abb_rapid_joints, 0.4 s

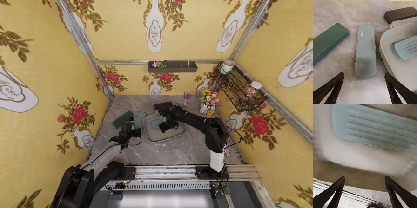R joints 44 115 94 -65 -2 16, 282 -27 89, 2 6 -100, 47 -88 -5, 89. L joints -15 63 23 -6 -4 -8, 289 238 80, 69 -12 -71, -12 -99 6, 90. Camera -59 61 800, 65 0 -76, 0 -100 -1
T_ROB_R: MoveAbsJ [43.8,115.1,93.7,-65.3,-2.2,16.3], vmax, fine, tool0;
T_ROB_R: g_MoveTo 88.8;
T_ROB_L: MoveAbsJ [-15.4,62.9,23.3,-5.7,-3.7,-8.0], vmax, fine, tool0;
T_ROB_L: g_MoveTo 89.8;

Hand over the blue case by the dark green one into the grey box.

T_ROB_R: MoveAbsJ [45.4,113.1,94.7,-67.3,2.0,30.1], vmax, fine, tool0;
T_ROB_R: g_MoveTo 89.3;
